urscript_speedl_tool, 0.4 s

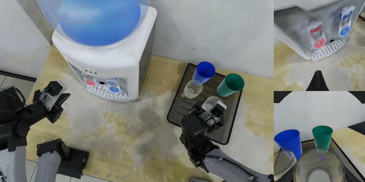R 298 678 189, 66 17 74, 74 2 -67, 72. L -247 600 203, 50 58 64, 71 15 -69, 0. Camera 806, 0 94 35, 100 0 0

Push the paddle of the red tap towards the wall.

speedl(in_tool([-0.033, 0.049, 0.082, -0.13, 0.01, 0.03]), a=5) # right
rq_move(110) # right
speedl(in_tool([0.000, 0.000, 0.000, 0.00, 0.00, 0.00]), a=5) # left
rq_move(255) # left
